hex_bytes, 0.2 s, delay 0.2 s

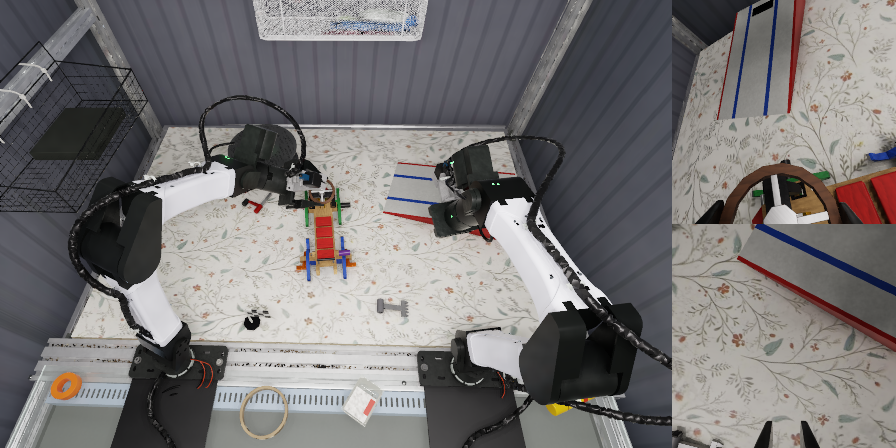R 223 664 451, -9 91 41, 97 0 22, 16. L -44 666 549, 84 52 15, -14 48 -87, 62. Camera 818, -1 83 56, 100 1 0

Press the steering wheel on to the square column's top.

8008008007FF807800D63800800800800800800C35
